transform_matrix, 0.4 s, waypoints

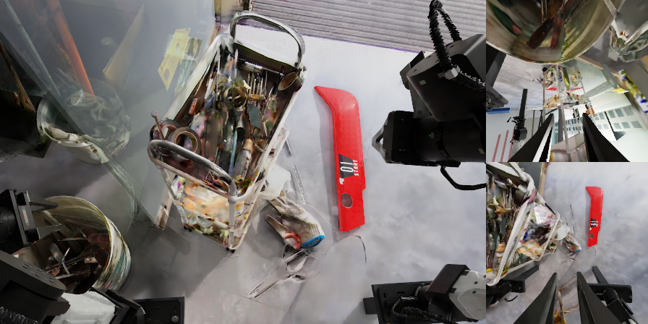R 227 -146 588, 43 13 -89, -5 -99 -17, 27. L 188 428 402, 33 -47 -82, 93 33 18, 40. Camera 0 106 1044, 41 -6 -91, -6 -100 4
right matrix: 0.903 -0.045 0.427 0.227 -0.111 -0.985 0.131 -0.146 0.415 -0.166 -0.895 0.588; gripper: 0.027
left matrix: -0.185 0.927 0.326 0.188 0.821 0.328 -0.468 0.428 -0.541 0.181 -0.822 0.402; gripper: 0.040

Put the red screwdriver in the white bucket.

right matrix: 0.903 -0.040 0.428 0.227 -0.106 -0.986 0.130 -0.145 0.417 -0.163 -0.894 0.587; gripper: 0.028
left matrix: -0.186 0.930 0.316 0.186 0.831 0.321 -0.455 0.430 -0.524 0.177 -0.833 0.403
